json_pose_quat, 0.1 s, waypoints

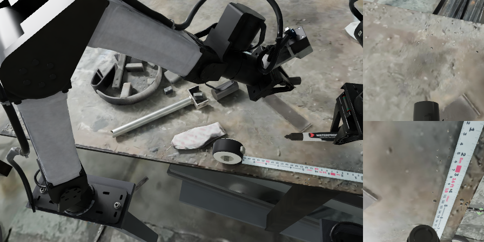R 191 -191 99, -4 17 -98, -99 -15 2, 17. L 307 -99 94, 22 -81 -54, -96 -27 2, 17. Camera -81 1 548, 49 20 -85, 21 -97 -11
{"right": {"position": [0.191, -0.191, 0.099], "rotation": [0.050, -0.756, 0.649, 0.071], "gripper": 0.017}, "left": {"position": [0.307, -0.099, 0.094], "rotation": [0.295, 0.703, -0.525, 0.379], "gripper": 0.017}}

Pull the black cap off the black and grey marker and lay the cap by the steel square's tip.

{"right": {"position": [0.185, -0.184, 0.066], "rotation": [0.053, -0.735, 0.672, 0.075], "gripper": 0.000}, "left": {"position": [0.334, -0.169, 0.072], "rotation": [0.300, 0.699, -0.519, 0.390], "gripper": 0.000}}
